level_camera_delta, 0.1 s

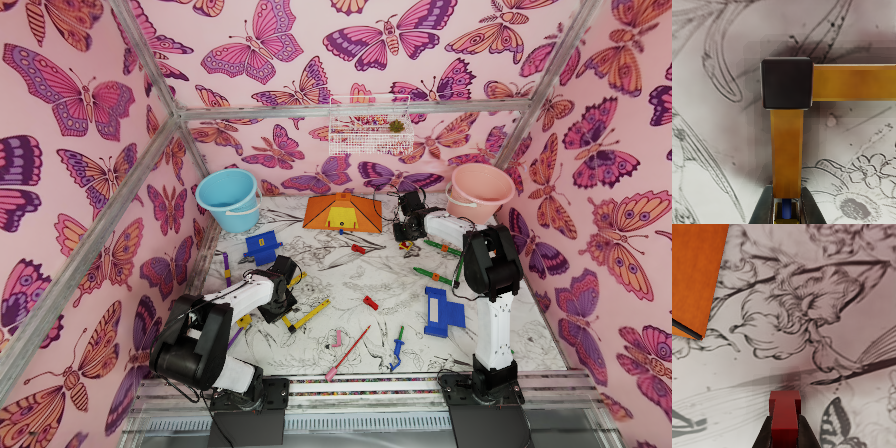R 231 828 613, -4 90 43, 99 -2 13, 12. L -192 854 335, -9 99 11, 77 0 64, 14. Camera 872, -1 78 63, 100 2 0

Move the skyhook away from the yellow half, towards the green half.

R511490511507491503488 L500500500500500500486
